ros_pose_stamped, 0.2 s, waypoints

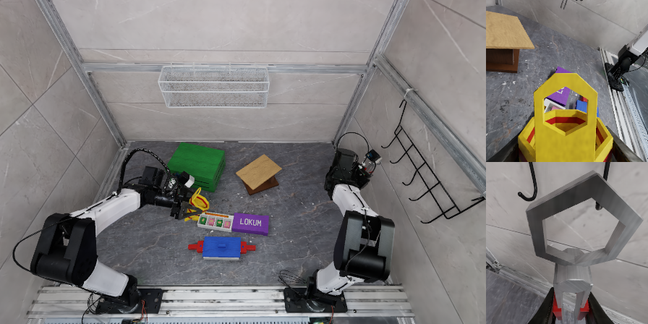R 376 -529 214, 38 -87 -30, -92 -39 -3, 24. L 273 93 163, 0 -94 -34, -93 -13 35, 67. Camera -138 -54 877, 65 -1 -76, -1 -100 1
right_pose: {position: {x: 0.3758, y: -0.5288, z: 0.2144}, orientation: {x: 0.669, y: -0.453, z: 0.498, w: 0.316}}
right_gripper: {position: 0.0242}
left_pose: {position: {x: 0.2726, y: 0.0929, z: 0.1627}, orientation: {x: 0.680, y: -0.458, z: 0.320, w: 0.475}}
left_gripper: {position: 0.0674}

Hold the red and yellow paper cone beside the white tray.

right_pose: {position: {x: 0.3733, y: -0.5462, z: 0.2097}, orientation: {x: 0.648, y: -0.468, z: 0.489, w: 0.349}}
right_gripper: {position: 0.0202}
left_gripper: {position: 0.0565}
